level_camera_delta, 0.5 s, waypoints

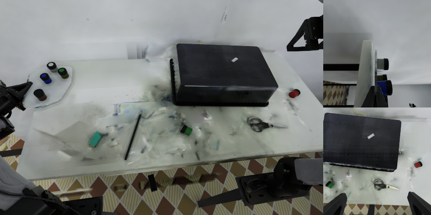R 386 251 363, -8 87 48, 99 1 15, 92. L -489 555 439, 47 0 88, -1 -100 0, 3. Camera 567, 5 84 54, 100 -6 0

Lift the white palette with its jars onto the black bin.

R500500500 L534395505500500500497
